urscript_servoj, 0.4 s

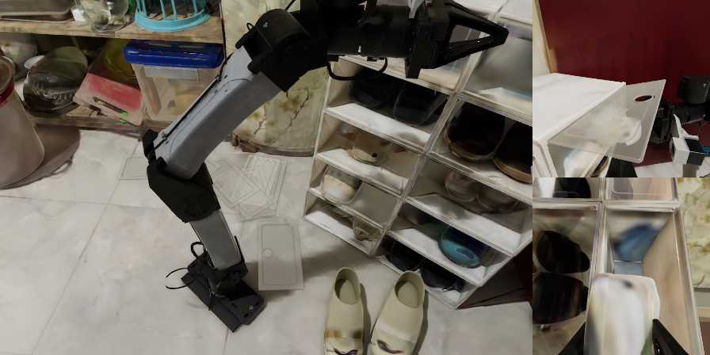R joints 33 73 98 -28 -11 -91, 302 -80 522, 72 69 -5, 4 3 100, 54. L joints -29 81 122 -36 32 -4, 253 66 608, 48 -88 7, -88 -48 2, 0. Camera -196 5 786, 50 45 -74, 67 -74 0
servoj([0.5707, 1.2724, 1.7072, -0.4863, -0.1908, -1.5868]) # right
rq_move(110) # right
servoj([-0.5024, 1.4102, 2.1329, -0.6348, 0.5667, -0.0756]) # left
rq_move(255) # left

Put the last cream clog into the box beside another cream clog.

servoj([0.7552, 1.1154, 1.6050, -0.5183, 0.0941, -1.6220]) # right
rq_move(139) # right
